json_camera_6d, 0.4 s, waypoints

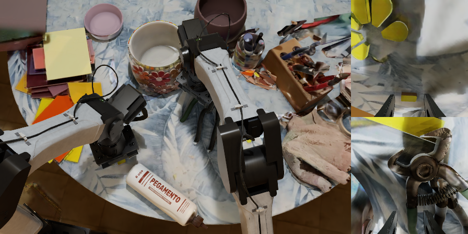R 61 -61 918, 3 29 96, 79 59 -20, 37. L -138 102 870, 4 45 89, 91 -38 15, 41. Camera 870, 0 -33 -94
{"right": {"position": [0.061, -0.061, 0.918], "rotation": [0.618, -0.757, 0.211, 0.785, 0.586, -0.199], "gripper": 0.037}, "left": {"position": [-0.138, 0.102, 0.870], "rotation": [-0.409, -0.805, 0.429, 0.911, -0.382, 0.152], "gripper": 0.041}}

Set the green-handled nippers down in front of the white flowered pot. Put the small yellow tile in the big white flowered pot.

{"right": {"position": [0.064, -0.052, 0.922], "rotation": [0.618, -0.753, 0.226, 0.785, 0.576, -0.227], "gripper": 0.036}, "left": {"position": [-0.138, 0.102, 0.871], "rotation": [-0.409, -0.805, 0.429, 0.911, -0.382, 0.153], "gripper": 0.041}}
